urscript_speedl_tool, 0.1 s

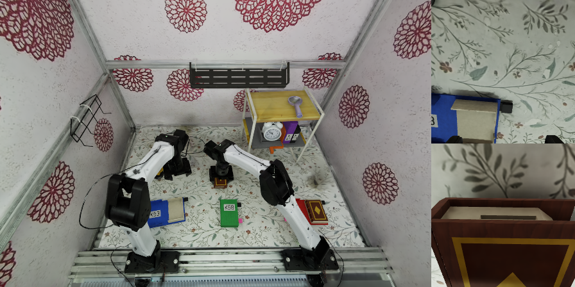R 23 846 459, -6 99 -9, 99 7 8, 66. L -163 750 433, -1 100 3, 96 0 29, 61. Camera 880, 0 77 64, 100 0 0

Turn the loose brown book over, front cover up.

speedl(in_tool([0.006, -0.002, 0.002, 0.00, 0.00, 0.00]), a=5) # right
rq_move(104) # right
speedl(in_tool([0.000, 0.000, 0.000, 0.00, 0.00, 0.00]), a=5) # left
rq_move(90) # left
